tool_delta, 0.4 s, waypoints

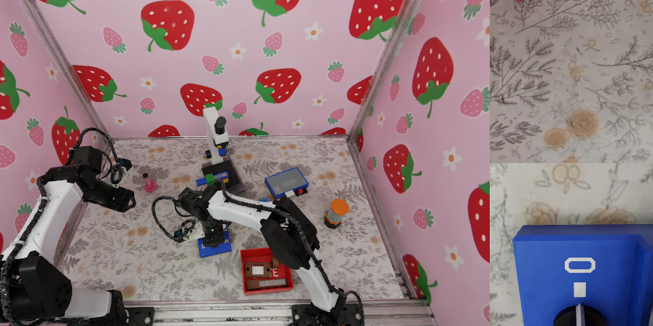R -109 831 362, -4 100 -1, -23 0 97, 36. L -388 706 437, 12 94 32, 94 0 -33, 68. Camera 884, 0 77 64, 100 1 0

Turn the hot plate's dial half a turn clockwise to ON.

R501501510499501500499 L500500500500499501501
